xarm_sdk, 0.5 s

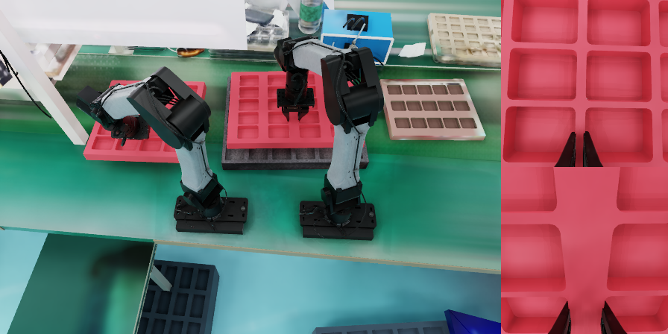R 283 -50 87, -1 0 -100, 5 -100 0, 28. L 211 394 92, 49 0 -87, 0 -100 0, 9. Camera -411 0 899, 53 7 -84, 7 -100 -4
right.set_servo_cartesian([282.6, -50.0, 86.9, 180.0, 0.7, 2.6])
right.set_gripper_position(254)
left.set_servo_cartesian([211.3, 394.5, 92.2, 179.9, -29.5, -0.2])
left.set_gripper_position(78)

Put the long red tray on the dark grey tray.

right.set_servo_cartesian([280.5, -50.4, 69.1, 180.1, 0.9, 2.6])
right.set_gripper_position(152)
left.set_servo_cartesian([211.3, 394.4, 92.2, 179.8, -29.7, -0.2])
left.set_gripper_position(0)
